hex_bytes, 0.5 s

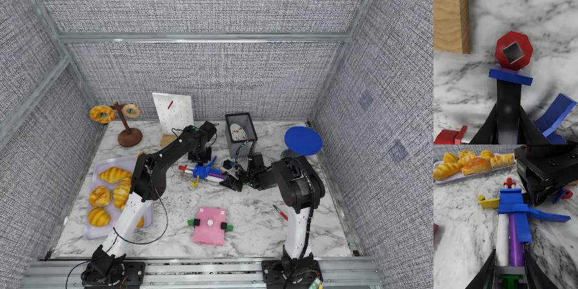R 29 858 493, -84 49 24, 28 0 96, 41. L -75 860 593, 0 98 20, 100 1 -3, 25. Camera 878, 0 78 63, 100 0 0

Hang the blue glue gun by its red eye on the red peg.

83475D7EB7F473780DFFF7F680F7FF7FB7FD80AFFF
